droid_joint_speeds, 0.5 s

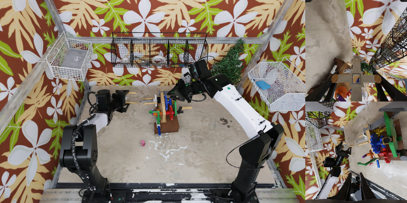R joints 29 107 116 -57 -25 56, 387 -7 312, 33 67 -67, -15 -66 -73, 19. L joints 2 98 57 17 31 -89, 484 224 185, 78 -51 -36, 39 -4 92, 75. Camera -125 85 874, 64 -1 -77, -1 -100 0

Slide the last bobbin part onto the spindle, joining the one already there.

[0.00, 0.00, 0.00, 0.00, 0.00, 0.00, 0.80, -0.21, 0.09, -0.05, 0.13, -0.24, -0.12, 0.63]
